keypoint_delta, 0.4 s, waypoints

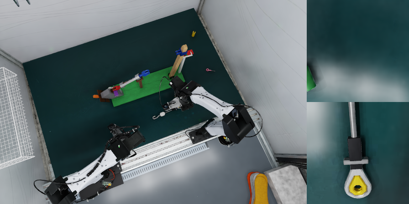R 156 1044 252, -2 100 -2, -36 1 93, 5. L -146 1019 59, -11 95 31, 78 -11 62, 39. Camera 1093, 0 97 25, 100 0 0

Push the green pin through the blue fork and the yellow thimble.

R501500500500500496496500504 L477495491469511477495501463
